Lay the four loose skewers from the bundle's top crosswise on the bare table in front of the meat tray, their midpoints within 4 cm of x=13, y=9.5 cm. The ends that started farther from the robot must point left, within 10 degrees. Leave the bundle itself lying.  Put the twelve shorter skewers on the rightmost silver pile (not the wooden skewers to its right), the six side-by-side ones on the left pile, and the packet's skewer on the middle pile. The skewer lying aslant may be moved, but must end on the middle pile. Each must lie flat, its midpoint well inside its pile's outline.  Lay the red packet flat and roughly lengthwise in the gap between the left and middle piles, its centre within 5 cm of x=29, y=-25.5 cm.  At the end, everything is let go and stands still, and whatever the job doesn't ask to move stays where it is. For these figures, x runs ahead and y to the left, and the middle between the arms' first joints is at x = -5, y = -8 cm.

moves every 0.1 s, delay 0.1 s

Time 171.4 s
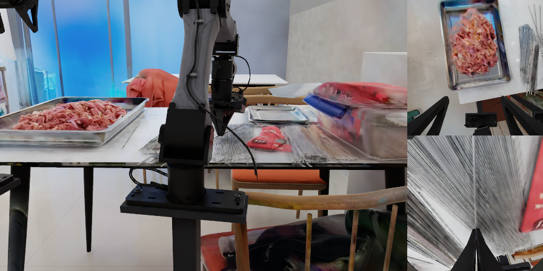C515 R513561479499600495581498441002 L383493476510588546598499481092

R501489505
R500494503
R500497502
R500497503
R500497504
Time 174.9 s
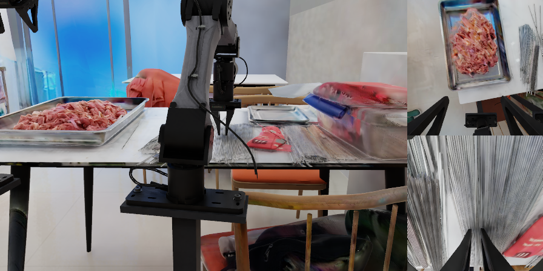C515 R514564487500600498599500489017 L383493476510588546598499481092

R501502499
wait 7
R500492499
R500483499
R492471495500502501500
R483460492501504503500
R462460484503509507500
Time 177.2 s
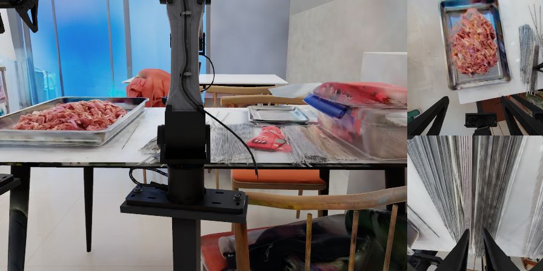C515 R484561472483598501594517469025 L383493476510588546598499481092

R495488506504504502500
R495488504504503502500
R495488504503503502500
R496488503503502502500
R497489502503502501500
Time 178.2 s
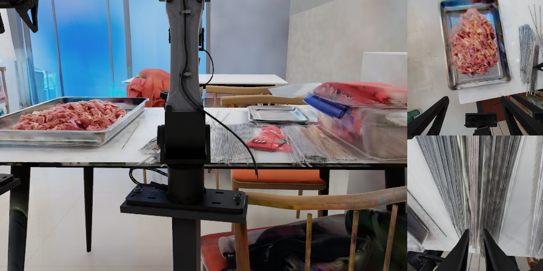C515 R482557474481598506592520466025 L383493476510588546598499481092

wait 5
R498504501
R496506502
R496509502
R497512502
R498515502
R498519501
R498521499
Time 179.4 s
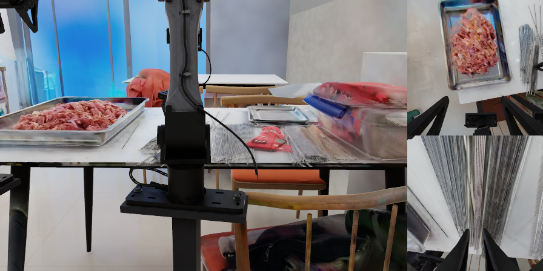C515 R481558475481598507592521467025 L383493476510588546598499481092

R499523498497501500500
R500519498497501500500
R500516499
R500513499
R500513498
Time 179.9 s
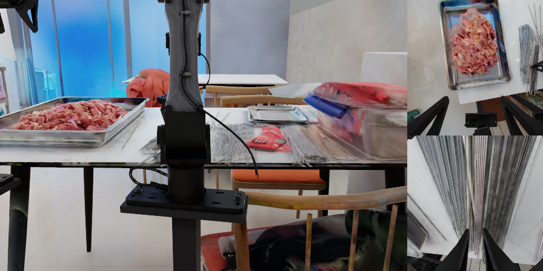C515 R480560475481598507592521467025 L383493476510588546598499481092

R500513497
R500513497
R500511497
R500507498
R501502499
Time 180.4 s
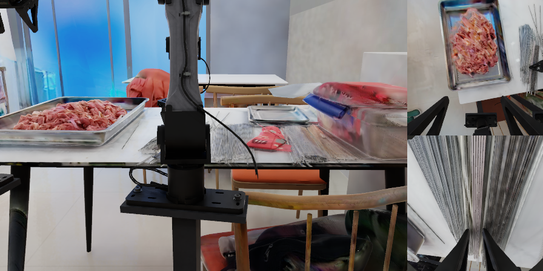C515 R480563475480598505592520466025 L383493476510588546598499481092

R501501499
R501501499
R501502499
R501501499
R501501499
R501501499
hold
R501502499500500500475
R501502499500500500475
R500502499500500500491
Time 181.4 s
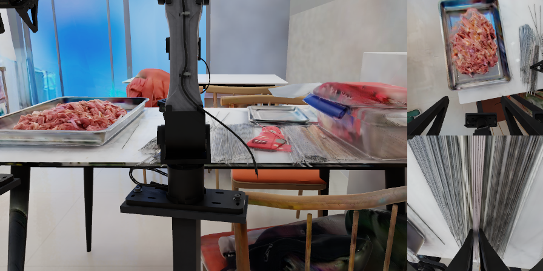C515 R480563475481598506592520466010 L383493476510588546598499481092

R500502498499500500492
R501501498499500500492
R501500498
R500500500
R500500500
R500499500
R500498500
R501497500
R501497500
R500497500
R501497500
R501497500
R501497500
R501497500
R501497500
R501497500
R501497500
R501490500
R501483500
R507476501
R513468503
R522466506
R531466509
R530471507502498500491
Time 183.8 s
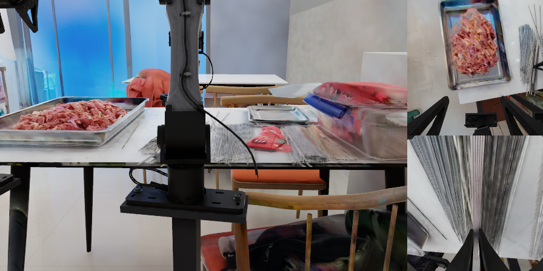C515 R483559476481598504591519464010 L383493476510588546598499481092

R524475504502497500492
R512481502502496500491
R505484501502495500491
R502485502502496501491
R502485504502497501491
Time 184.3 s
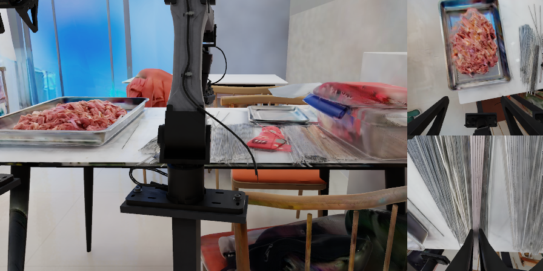C515 R490555476481598504591519464010 L383493476510588546598499481092

R502485505503497501491
R502485505503498501491
R502488504503498500491
R501492501
R500494501
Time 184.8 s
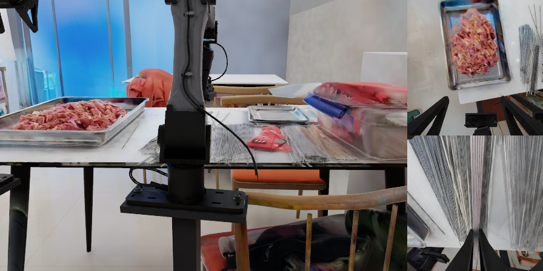C515 R491553477481598504592520466010 L383493476510588546598499481092

R500494501
R500494502
R500495502
R500496501
R500496501
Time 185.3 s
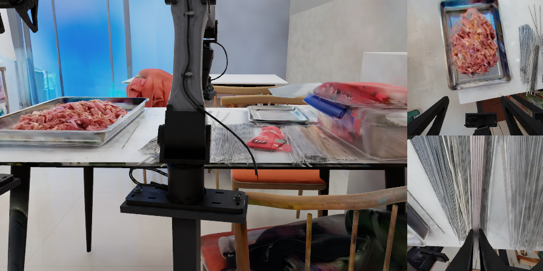C515 R491553477481598504592520466010 L383493476510588546598499481092

R500496501
R500498501
hold
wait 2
R511501498499499499491
R522501496499498498491
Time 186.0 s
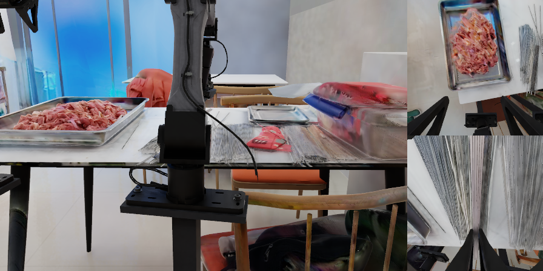C515 R491551477481598506592520467010 L383493476510588546598499481092

R542502491499496496491
R557502487498494494491
R570502483497491491491
R577503480496489490491
R581504479495487488491
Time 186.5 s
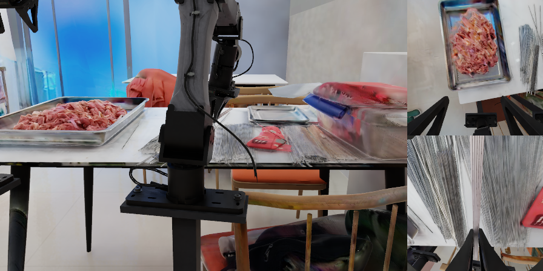C515 R510551475484598506593518468010 L383493476510588546598499481092

R581508477493486488491
R581513476491485489491
R580518475490485490491
R576519475490485491491
R572517476490486491491
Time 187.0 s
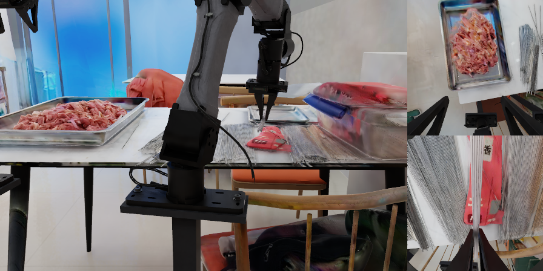C515 R544548468497600506597505476010 L383493476510588546598499481092

R558520481490487493491
R545525484491488494491
R525534488491491497491
R514540492493493499491
R508542497494495499491
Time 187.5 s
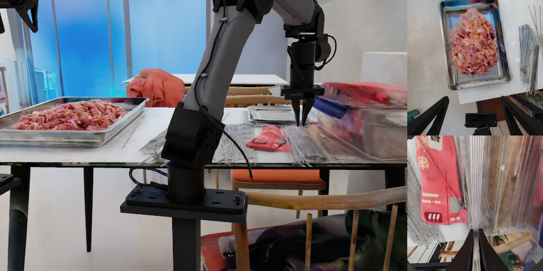C515 R563551463504600502599496486010 L383493476510588546598499481092

R505544496495497500491
R504539495494499500491
R503532495495499500491
R503526495495500500514
R502524494495500500509
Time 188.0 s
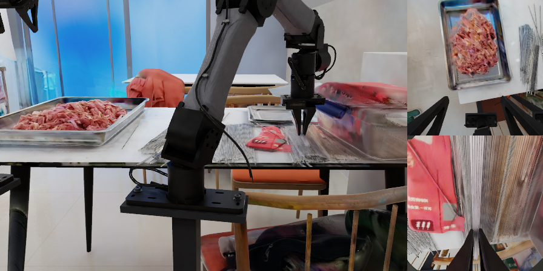C515 R564557464505600502599495489011 L383493476510588546598499481092

R501524493494500501506
R501524492494500501500
R500522492494500501500
R499515494496500501500
R500506497
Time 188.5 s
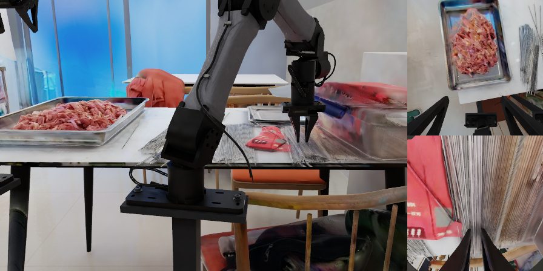C515 R565562463505600499599495490019 L383493476510588546598499481092

R501502498
R500501499
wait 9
R500492499
R500482499
R491472501
R482462504
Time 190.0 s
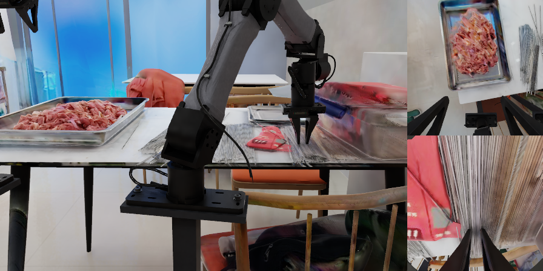C515 R565562462505600497599495490018 L383493476510588546598499481092

R459465513503499501500
R439467520505500500500
R422469525507500500504
R416472526508502500500
R423476526510504500505
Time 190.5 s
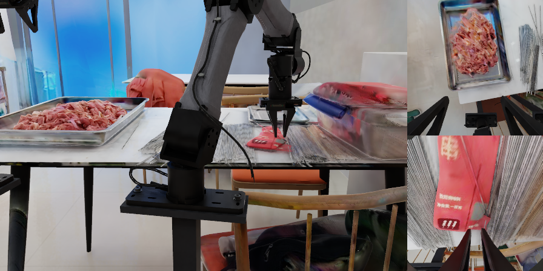C515 R547558465503600494600496494021 L383493476510588546598499481092

R428480526511506501500
R442487524511507501500
R453492522511507501500
R471498517510507501500
R484500514510506501500
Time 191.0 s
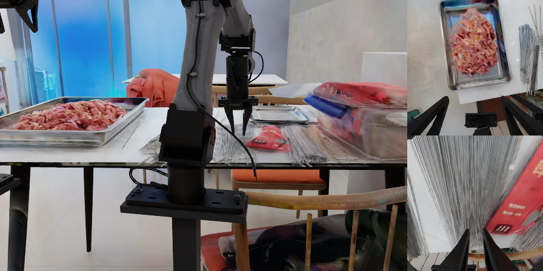C515 R522560470504600496600496494024 L383493476510588546598499481092

R492494513510505501500
R493489513509503501500
R493485513509502502500
R493485512508502502500
R493485511508502502500
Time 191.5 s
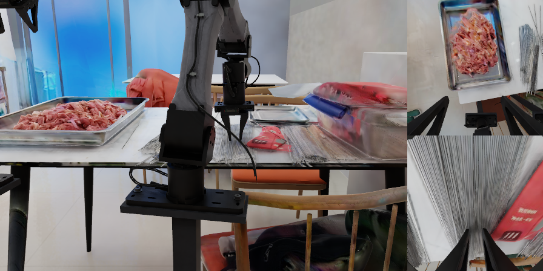C515 R522563471504600498600496491024 L383493476510588546598499481092

R492485510507502502500
R494485508506501501500
R495487507505501501500
R496491505503500500500
R498496503
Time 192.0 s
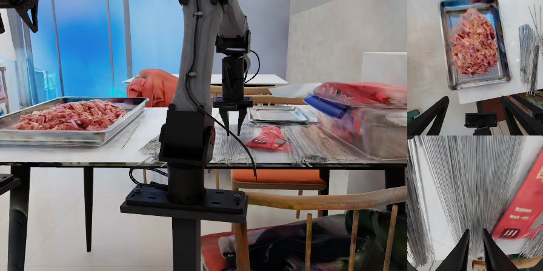C515 R521560473503600503599498489024 L383493476510588546598499481092

R499499502
hold
hold
R501499501
hold
R501499501
R501499501
R501499501
R501499501
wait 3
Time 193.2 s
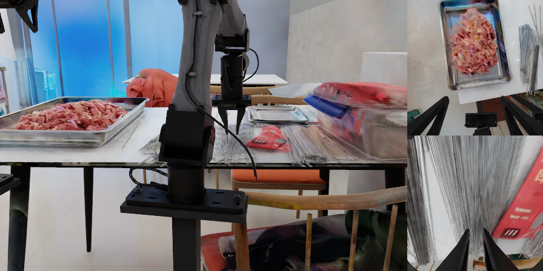C515 R520559473503600504599498489024 L383493476510588546598499481092

hold
R500505499
R500510499
R500514499
R500517498
R499521496
R498524493
R498523493497500501500
R498520493497500501500
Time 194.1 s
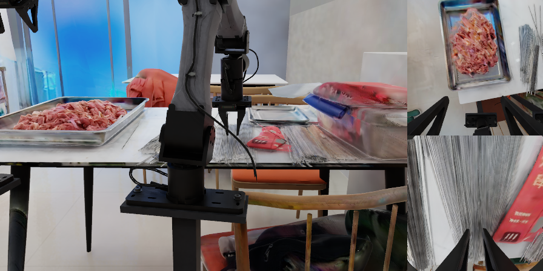C515 R520560475504600507599497489024 L383493476510588546598499481092

R498518493496500501500
R498518492496500501500
R498518491496500502500
R498518491496500502500
R498515492496500501500
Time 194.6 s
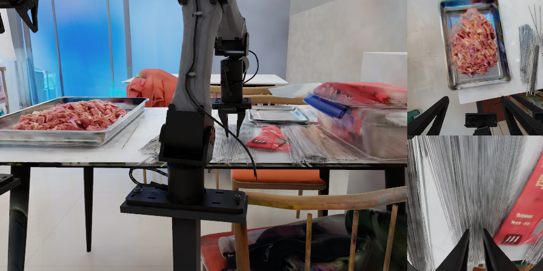C515 R520562474504600507599497489024 L383493476510588546598499481092

R500511495497500501500
R500505497
R500504498
R501503498
R501503498499500500476
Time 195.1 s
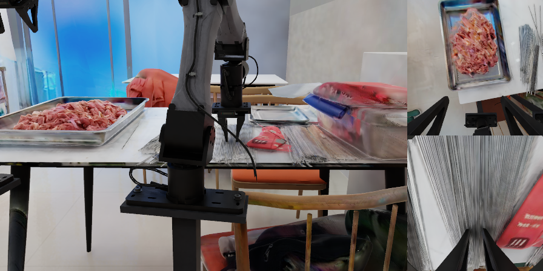C515 R520564473503600505599498489024 L383493476510588546598499481092

R500503498499500500476
R500503498499500501492
R500503498499500501492
R500503498499500501492
R499503498
R499503498
R499504499
R498504499
R500500500500500500492
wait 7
R500491503
R500482505
R493474513
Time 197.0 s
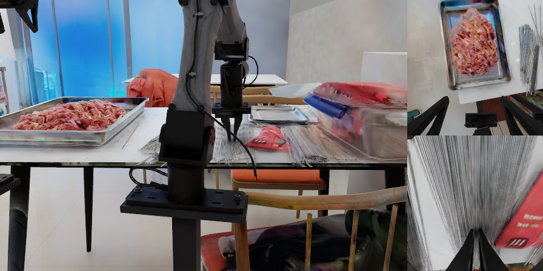C515 R520564473503600505599497489009 L383493476510588546598499481092

R485466520
R480465522
R478469519
R486478509
R494484502499503500492
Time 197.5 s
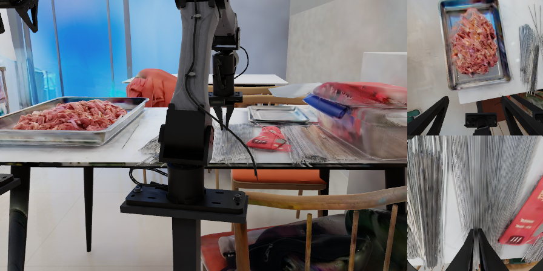C515 R515558481503600506600497492009 L383493476510588546598499481092

R499486499500503500492
R501485501
R501485503
R501485503
R501486503
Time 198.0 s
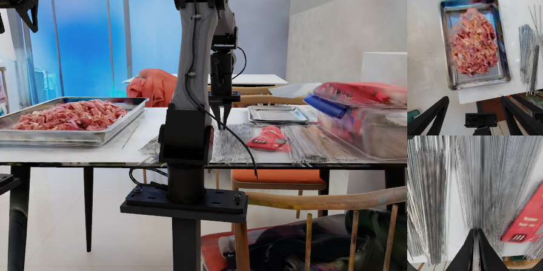C515 R514557480503600504599498490009 L383493476510588546598499481092

R501488503
R501491501
R501493501
R500494501
R501494502
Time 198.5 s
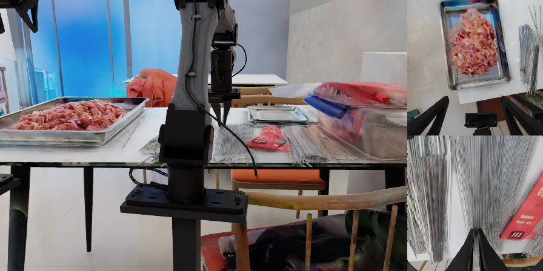C515 R514555480503600504599498489009 L383493476510588546598499481092

R501494502
R501495502
R501496501
R500498501
hold
hold
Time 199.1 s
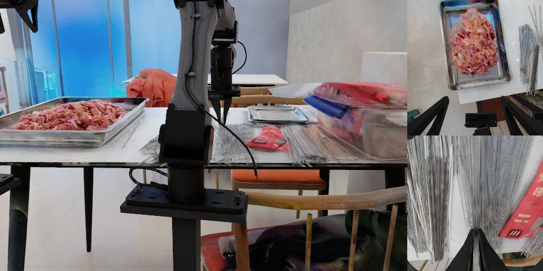C515 R514554481503600505599498489009 L383493476510588546598499481092

hold
R490501504500501500492
R481501507500502500492
R463501514500504500492
R449504517499506501492
R438508520497509502492
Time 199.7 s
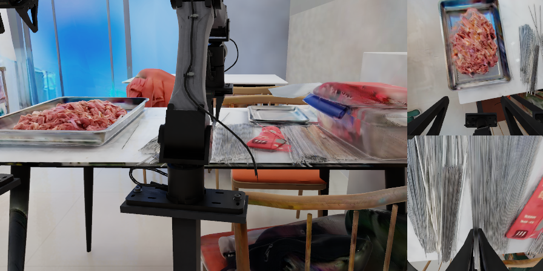C515 R506551484503600509599498488009 L383493476510588546598499481092

R434516519495512502492
R442523515493513502492
R451525509492513501492
R471530504492511500492
R484536501493509499492
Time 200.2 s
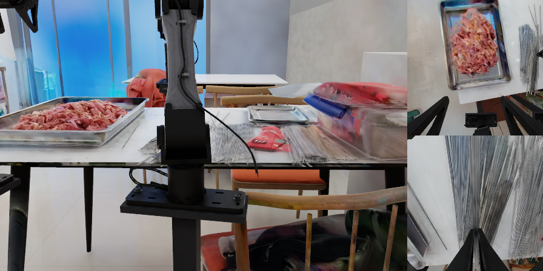C515 R480551494501599511598502481009 L383493476510588546598499481092

R496540496493506499492
R500540497494504499492
R501535497495502498492
R501533496495501498492
R501530496495501498514
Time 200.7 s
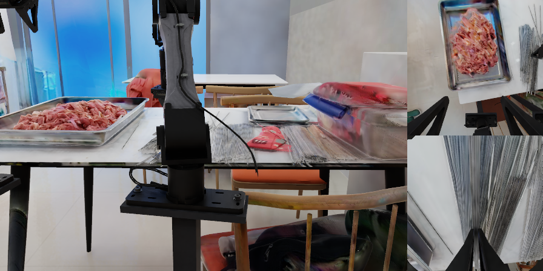C515 R478555494501600508597501475009 L383493476510588546598499481092

R501529495495501498510
R501528495495501498507
R501528494495500498500
R501525494495500498500
R501516497497500499500
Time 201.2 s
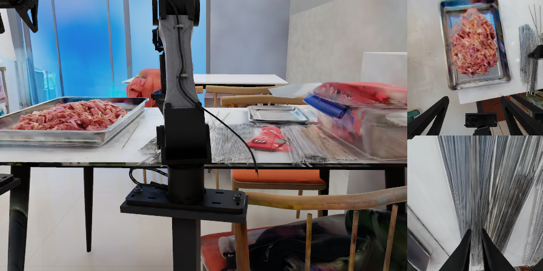C515 R478560494501600506597500475019 L383493476510588546598499481092

R501505500
R501499501
R501499501
R501499501
R501499501
R501499501
R501499501
R501499501
R501490501
R501482501
R504471496
R507460491501501502500
R517462471500503506505
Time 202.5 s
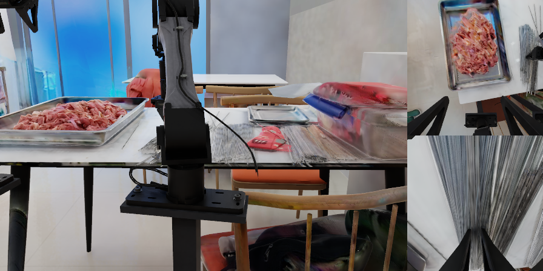C515 R478562492502600503597499475019 L383493476510588546598499481092

R525463455501504509505
R531469445501505512506
R529477450503505514500
R515491467505502513500
R502501478505500512500
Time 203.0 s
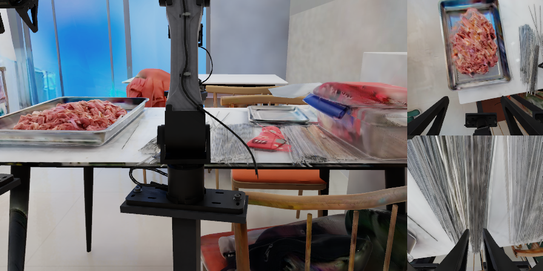C515 R489556473495600499594504465026 L383493476510588546598499481092

R492505494506498509500
R487504504506497507500
R490496509507497505500
R492493508506497505500
R493493503504497504500
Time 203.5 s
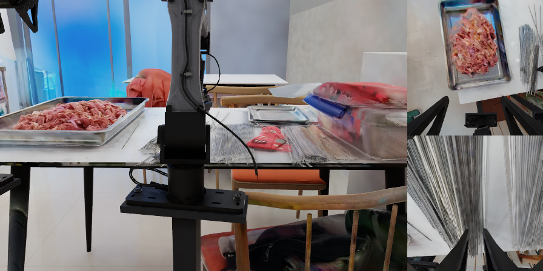C515 R490560470490599501593510464026 L383493476510588546598499481092

R494492501503497504500
R494492500503497504500
R494492500502497504500
R495492500502498503500
R497492500502498502500
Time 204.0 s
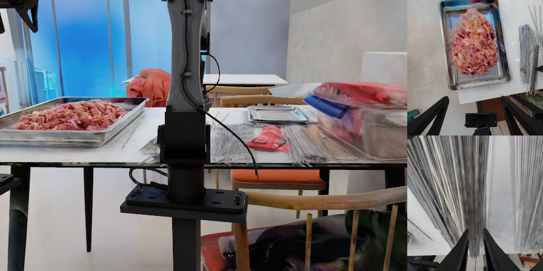C515 R489561470487599501593512465026 L383493476510588546598499481092

R498492500
R499494499
R500498499
hold
R500501498
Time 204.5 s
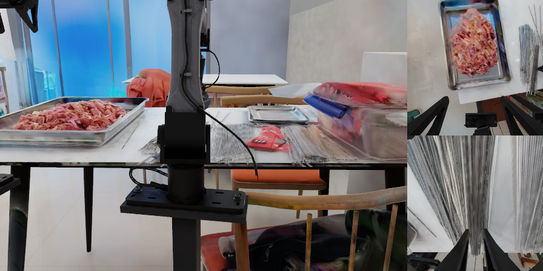C515 R488558471486599504593515467026 L383493476510588546598499481092

R500501498
R501501498
R500501498
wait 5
R500505501
R500510502
R499513502
R499517502
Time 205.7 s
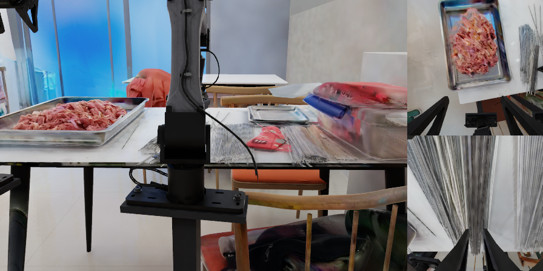C515 R488558470486599503593514467026 L383493476510588546598499481092

R499520503
R499521505
R500518505
R500514505
R501511505
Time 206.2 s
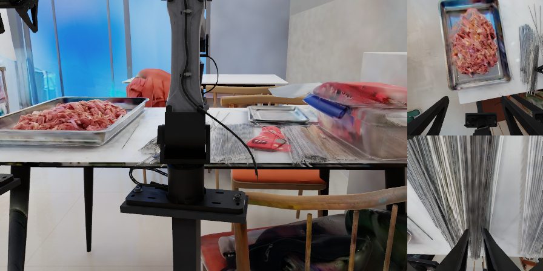C515 R487562470486599503593514467026 L383493476510588546598499481092

R501511504
R501510504
R501510503
R501509502
R501506501
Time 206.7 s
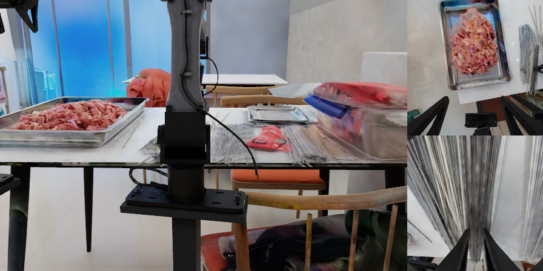C515 R487563470486599503593514467026 L383493476510588546598499481092

R501503501
R500503500
R500503500500501500490
R501502500500501500490
R501501500500501500488
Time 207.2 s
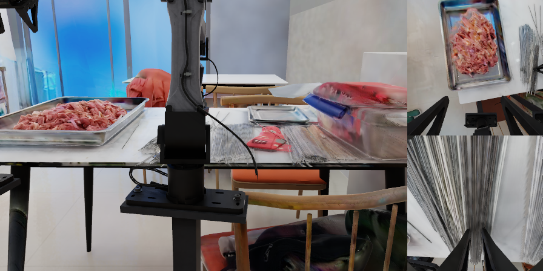C515 R487564470486599503593514467017 L383493476510588546598499481092

R501501500500501500493
R500501500500501500493
hold
R499501500500501501492
R499501500500501501492
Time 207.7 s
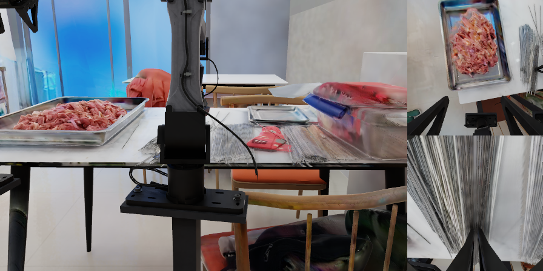C515 R488564470487599503593514467008 L383493476510588546598499481092

R499501501500501501493
R499501501500501501494
R499501500500501501494
R499500500
R500500500500500500494
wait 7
R500492501
R500484502
R500472507
R499461510
R499459511
R499464507
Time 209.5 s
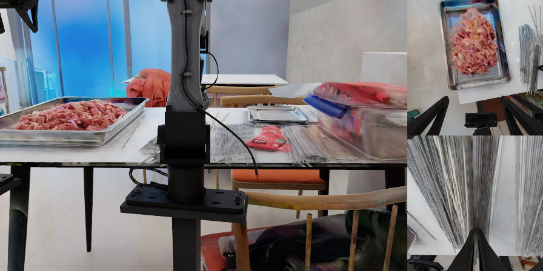C515 R488558473487599505593514467007 L383493476510588546598499481092

R499476499
R499484496
R499490495
R499491496
R500491499
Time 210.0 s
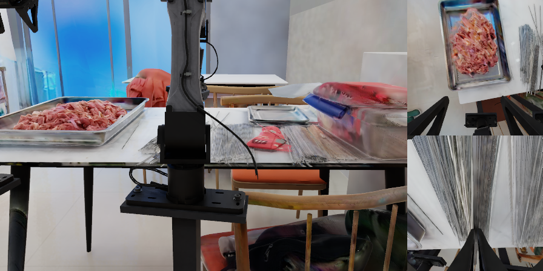C515 R487553474487599504594514467007 L383493476510588546598499481092

R500491500
R500493501
R500496500
R500498500
hold
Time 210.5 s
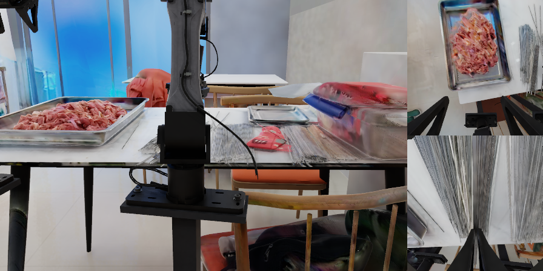C515 R487551474487599503593513467007 L383493476510588546598499481092

R500498501
R500498501
R500498501
R500498501
hold
R500498501
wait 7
R495498498501495499494
R490497495501491498494
R480495488501482497494
R475495482500474495494
R470495475499467493494
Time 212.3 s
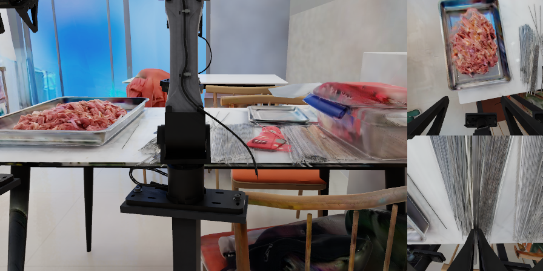C515 R481548474487599505597514479007 L383493476510588546598499481092

R469498469497463491494
R470500466496461490494
R471502464496460489494
R473503465496460489494
R473504466496460488494
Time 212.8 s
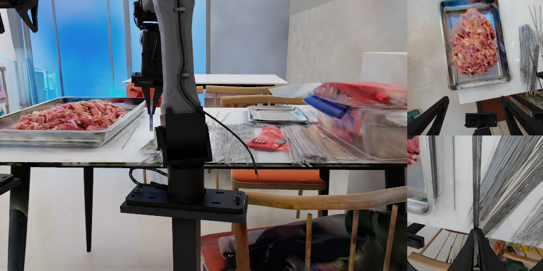C515 R465544466492600503597507522007 L383493476510588546598499481092

R472505467497460490494
R470506469497459492494
R467506471498459494494
R466507472498459494494
R464508475499459495494
